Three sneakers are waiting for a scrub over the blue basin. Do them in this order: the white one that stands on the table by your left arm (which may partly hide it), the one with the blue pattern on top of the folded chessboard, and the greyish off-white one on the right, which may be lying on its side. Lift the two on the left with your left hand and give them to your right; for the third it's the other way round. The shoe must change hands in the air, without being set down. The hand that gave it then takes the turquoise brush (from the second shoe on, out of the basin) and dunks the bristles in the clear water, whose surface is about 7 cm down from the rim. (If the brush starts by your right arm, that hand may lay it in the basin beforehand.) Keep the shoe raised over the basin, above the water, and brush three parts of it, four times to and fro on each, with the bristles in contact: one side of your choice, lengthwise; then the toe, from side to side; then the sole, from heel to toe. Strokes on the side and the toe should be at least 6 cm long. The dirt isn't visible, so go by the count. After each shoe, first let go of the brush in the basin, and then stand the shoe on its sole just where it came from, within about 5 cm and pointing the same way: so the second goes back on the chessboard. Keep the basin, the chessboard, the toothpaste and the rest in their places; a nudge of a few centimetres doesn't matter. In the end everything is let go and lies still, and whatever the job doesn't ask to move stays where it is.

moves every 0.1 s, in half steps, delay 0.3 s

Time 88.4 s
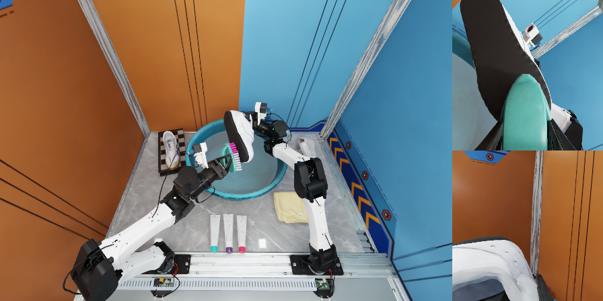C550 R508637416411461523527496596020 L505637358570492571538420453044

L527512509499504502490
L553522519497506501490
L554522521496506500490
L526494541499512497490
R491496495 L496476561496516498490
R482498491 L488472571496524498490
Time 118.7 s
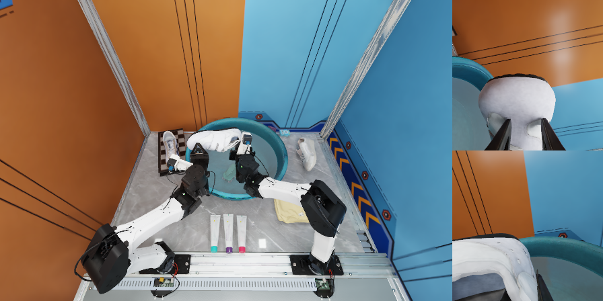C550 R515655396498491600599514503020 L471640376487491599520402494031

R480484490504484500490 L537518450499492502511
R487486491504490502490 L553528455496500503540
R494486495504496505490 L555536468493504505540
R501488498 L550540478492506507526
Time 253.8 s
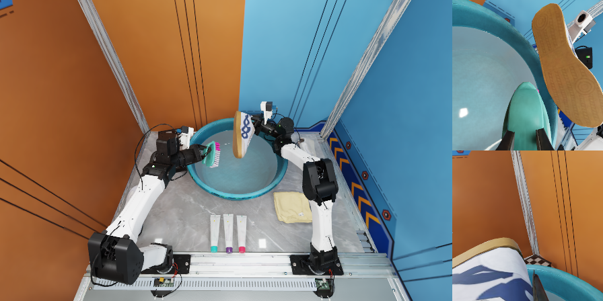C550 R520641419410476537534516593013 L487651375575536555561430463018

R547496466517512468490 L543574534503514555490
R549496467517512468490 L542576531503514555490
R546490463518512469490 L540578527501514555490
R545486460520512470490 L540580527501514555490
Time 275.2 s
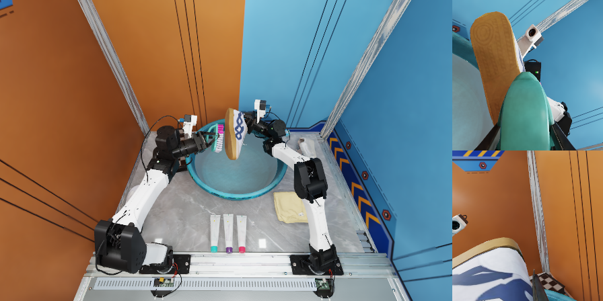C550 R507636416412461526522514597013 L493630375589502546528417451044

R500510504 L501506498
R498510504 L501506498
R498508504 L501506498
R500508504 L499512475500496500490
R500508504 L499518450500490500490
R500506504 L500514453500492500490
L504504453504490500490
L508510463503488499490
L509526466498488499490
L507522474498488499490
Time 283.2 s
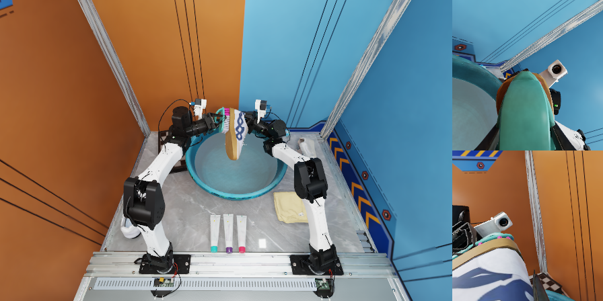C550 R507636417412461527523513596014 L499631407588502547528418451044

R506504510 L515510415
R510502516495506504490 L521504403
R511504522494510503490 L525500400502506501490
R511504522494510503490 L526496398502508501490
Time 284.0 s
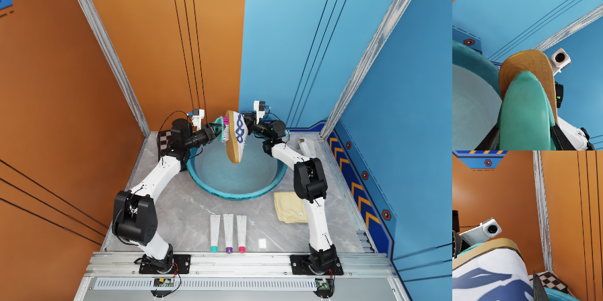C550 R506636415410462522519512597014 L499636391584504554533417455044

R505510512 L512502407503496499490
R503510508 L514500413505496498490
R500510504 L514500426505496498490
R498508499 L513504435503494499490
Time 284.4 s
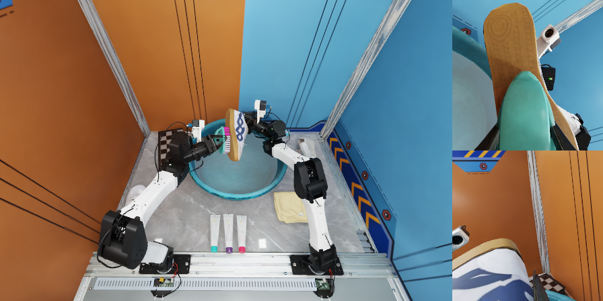C550 R507636417412460527523514596014 L500637376583503555533417455044

R499506497 L512502446
R497504496 L511502456503498499490
R497502496 L500500469
R498500495 L490498479499504502490
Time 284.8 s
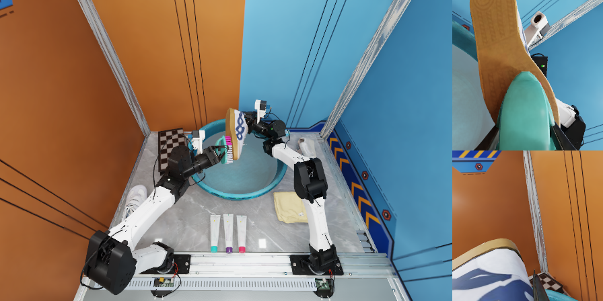C550 R508637418413461529524516596014 L502638366581501559534418454044

R498500495 L486494484
R498500495 L483492485499506502490
R498500495 L481490485501506503490
R498500495 L479490484501506503490
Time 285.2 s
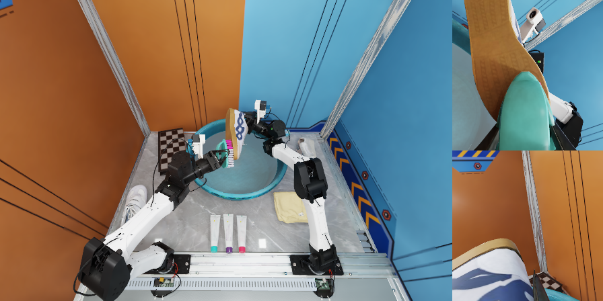C550 R508637418413461529525516596014 L502638363581501558534418454044

R498500495 L483492485499508502490
R498500495 L489494486501508503490
R498500495 L495496488501506503490
R498500495 L497496487
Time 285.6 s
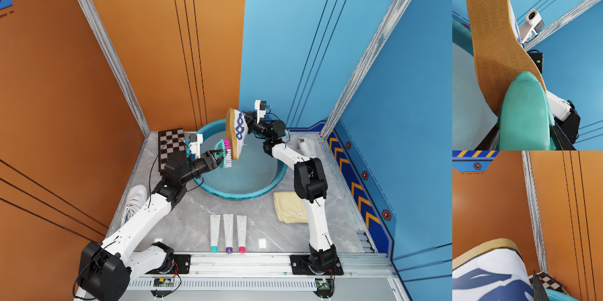C550 R508637418413461529525516596014 L500637362581501558534418453044

R498500495 L497496489
R498500495 L497496489
R499498497 L497496492
L497496496
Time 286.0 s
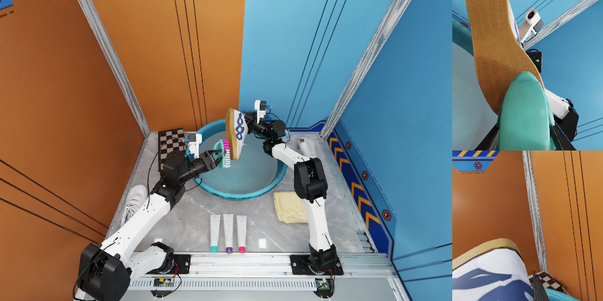C550 R507637418412461528524515596014 L499637362582501557533418453044

hold
hold
L500494500
L500494500
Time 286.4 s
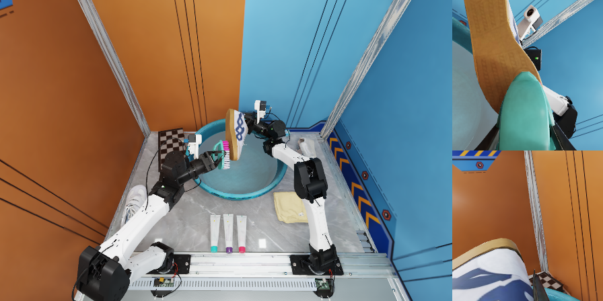C550 R507637417412461528524515596014 L499637360583502556533418453044

L500494500
L500494500
L500494500
L500494500
L500494500
L527506505503504499490
L554520510507508499490
L559524512507508499490
L537518542502512501490
R495498497 L510508568496514503490
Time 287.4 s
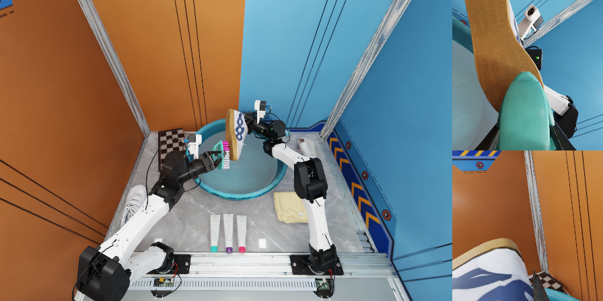C550 R507637417412461528524515596014 L501637360584501554533419451044

R485496490 L502504575494520503490
R475496483503494499490 L496502581494516503490
R481496485503494499490 L496508572494514503490
R488496489 L498510569494510503490
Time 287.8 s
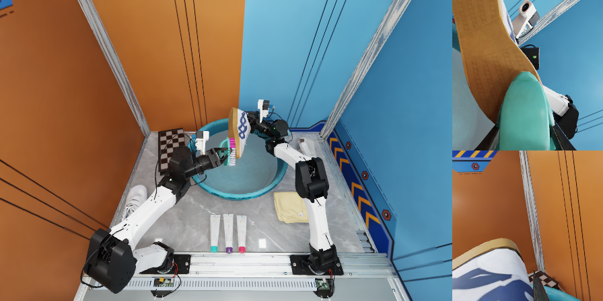C550 R510638419413461530526516595014 L504637369586500550530420449044

R491496491 L497514575492506503490
R495494493 L499518580491504504490
R498494495 L500520579489504503490
R502494496 L501524581489504503490
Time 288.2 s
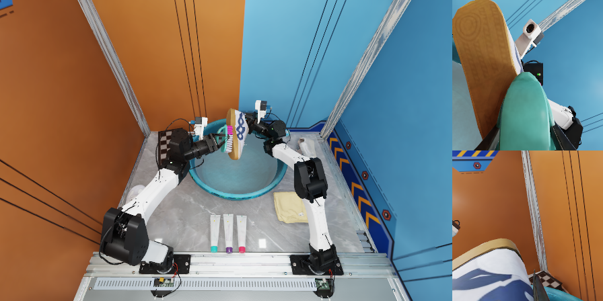C550 R508638418412461529524516596015 L502633381589500547528420447044

R503494499 L499528585487502503490
R504494500 L498530582487502503490
R504496500 L497526584489500503490
L494520585492498503490
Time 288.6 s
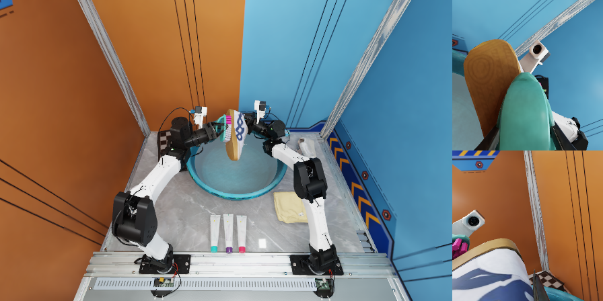C550 R507638417412462527523515596015 L501630394589500546528421446044

R503500504 L493516582493496501490
R504500505 L504528527493496501490
R505502507 L516540474493496501490
R505502507 L524546445493496501490
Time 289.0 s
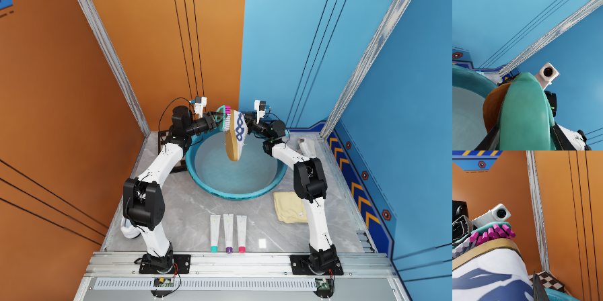C550 R507637417411461526522514597015 L500628406588499547528421445044

R507500508 L523538424496496500490
R506498510496506503490 L527524413
R507498513496506503490 L528524411
R506500514494508503490 L527524408496504498490
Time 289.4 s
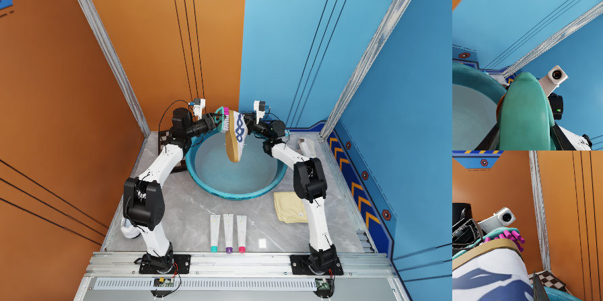C550 R506637416411462524520512597015 L499632403586501552531420449044

R504500513494506503490 L525526407
R503502511495506502490 L523530413494504499490
R503502508 L521530412496500500490
R500502504 L517532410496496498490
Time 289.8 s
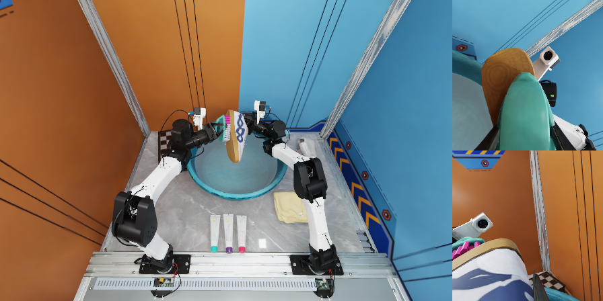C550 R507637416411461525521513597015 L500633389585500553532421448044

L516536416496492498490
L523536417496496498490
R497502496 L528536420
R498500495 L530542425
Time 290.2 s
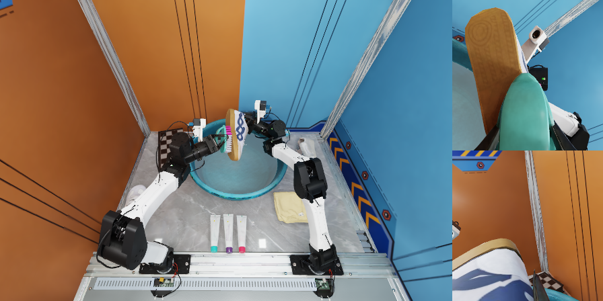C550 R508637418412461528524515596015 L502635375584499555533421448044

R498500495 L521534477490512502490
R500500496 L514526530487522504490
R500498496 L508524558486528506490
R493494487504496500490 L505522573486524506490
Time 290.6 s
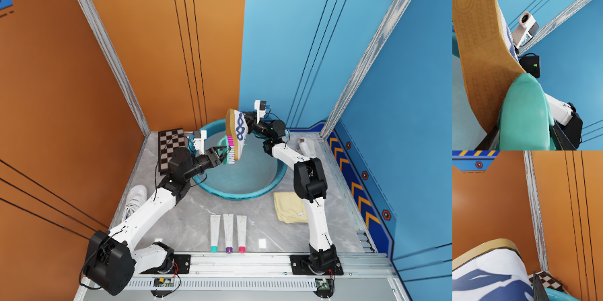C550 R507638418412462528524515596015 L504636364583497556533422447044

R482490475508490497490 L501520572487518504490
R479488471510488498490 L500520570488512505490
R482488470510488498490 L499520576489508503490
R485488472510488498490 L499522580489504503490
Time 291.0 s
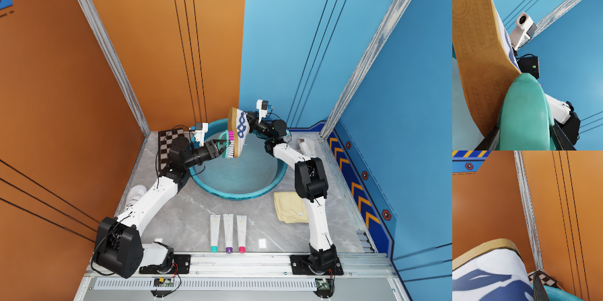C550 R510639421414462534528519594015 L503634375588499548528421446044

R489488474510490498490 L499526580487502504490
R494490481508492497490 L499528585487500504490
R499490488505496498490 L498530587487502504490
R501492494 L500532583487502504490
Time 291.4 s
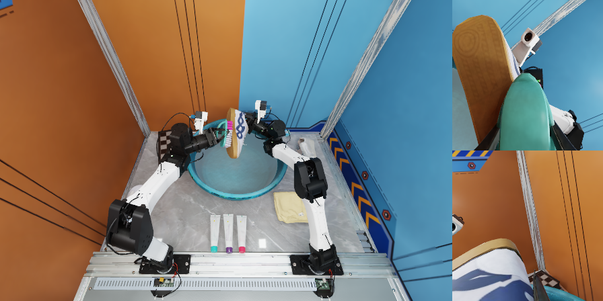C550 R508639419413462530526517595015 L502631387589499546528421446044

R504492497 L497528584487500503490
R505492503 L495522583490498502490
R507492504 L495518579493498501490
R507492504 L506528528493496501490
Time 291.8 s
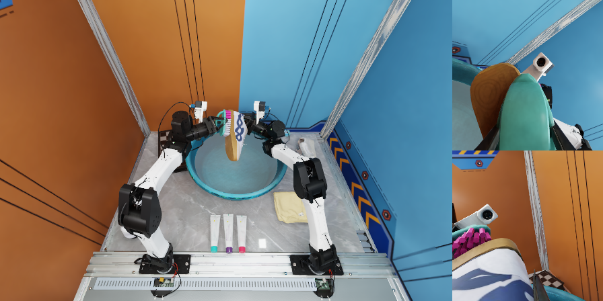C550 R507639417412462527523515596015 L501629400588500547529421446044

R508492506 L517540475493496501490
R510492507 L522546444493496501490
R510492507 L522540423494496499490
R509490509498504504490 L528528411
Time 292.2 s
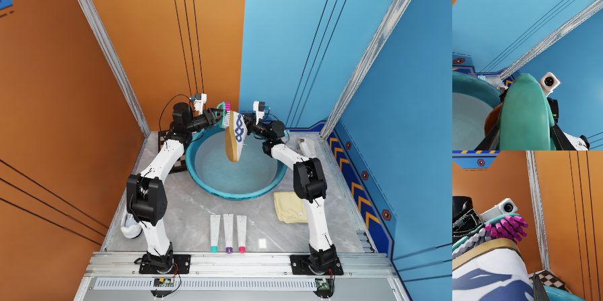C550 R506639416411463526522514597015 L499629407587499549529421446044

R510490512497506505490 L527524413
R509492514497506505490 L526524410
R507492513495506504490 L525526407496504500490
R504494509496504503490 L523530413494504499490
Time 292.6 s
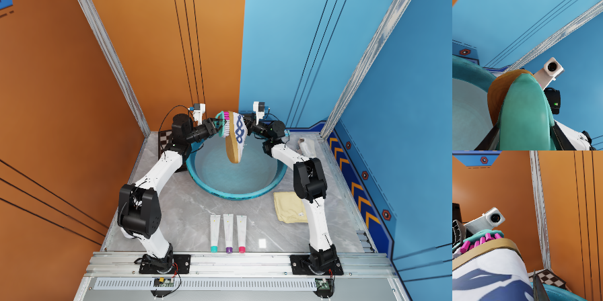C550 R506639416410463524521513597015 L500633396585500552532420449044

R503496508 L522530410494500499490
R502498505 L519532411496494498490
L515536418495492497490
R499504502 L519536424496492498490
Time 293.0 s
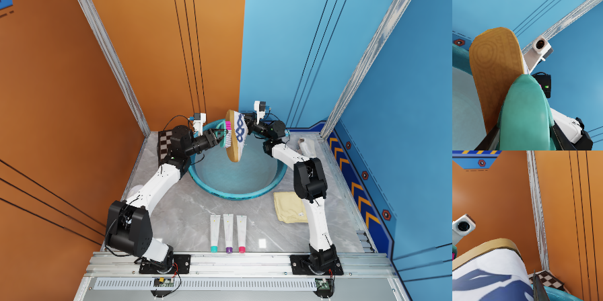C550 R507638417412462527523514596015 L501634382585500553532421448044

R497506501 L520534436496492498490
R496506498 L519536447496492498490
R496504498 L517536455494494499490
R496504498 L515536463494496499490
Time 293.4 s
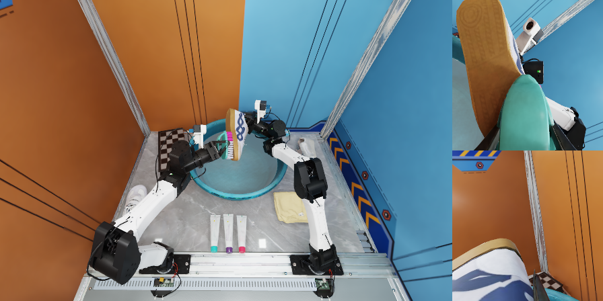C550 R508637418412461528524515596015 L503635369582498557534422448044

R498504499 L504530475493500501490
R497502496 L497528485493502501490
R497502496 L491524491492504503490
R497502494 L489526490490506502490
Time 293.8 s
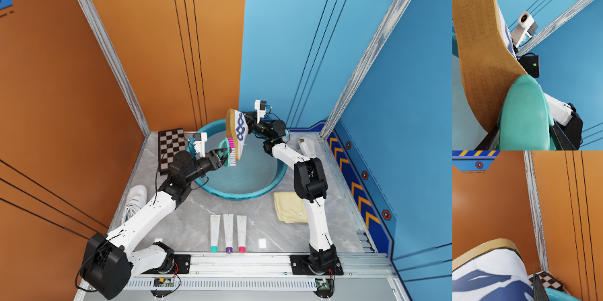C550 R508637418412462528524515596015 L504636363581496559534422448044

R497502494 L486528493489506503490
R497502494 L483528493489504503490
R497502494 L490530493489504503490
R498502495 L497530494489504503490
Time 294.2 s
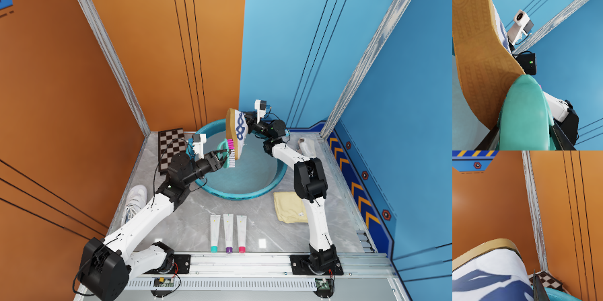C550 R508638418412462529524516596015 L503635362582495558533422447044

R498502495 L500530496490504502490
R498502495 L501532498490502502490
R498502495 L500530500490502502490
R498502495 L500530500490502502490
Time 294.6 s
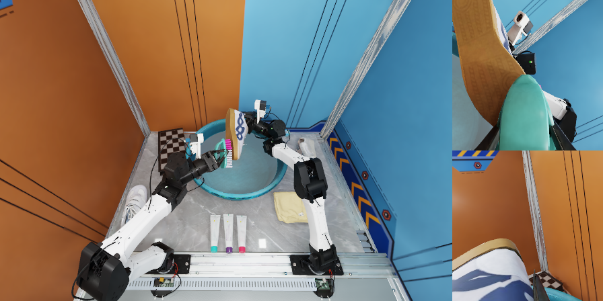C550 R508638418412462529524516596015 L501635361582496556533422447044

L500526500492502503490
L500518500493500501490
L502510501
L500506500
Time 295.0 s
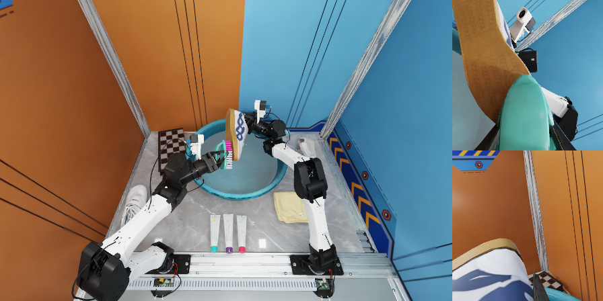C550 R507637418412462527523515596015 L501637361583498556533421448044

L502502501
hold
hold
hold
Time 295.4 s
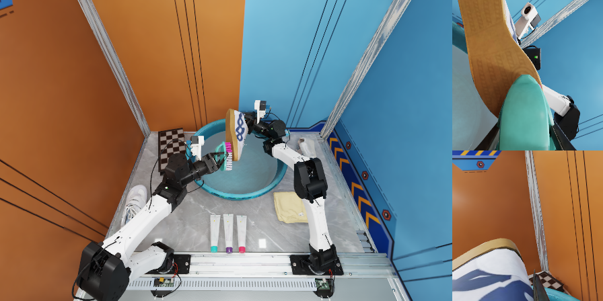C550 R507637417412461527523514596015 L501639360583499556533420450044

R504502502 L489498499
R506502501 L476496499501500503490
R531502496500504491490 L460512508493496517490
R556504491503506481490 L449526516489492530490
R574500484504512475490 L463542524485492542490
R588492487506516471490 L481548528486492549490
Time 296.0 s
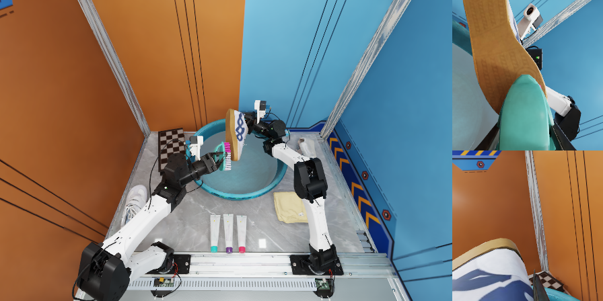C550 R507638417411462527523514596015 L498640362582502557535420452044

R587496489504518471490 L500566534481492553490
R578510489502518470490 L507586542478488556490
R568526490499518468490 L516592542479486559490
R565540493495518466490 L521590542481486558490
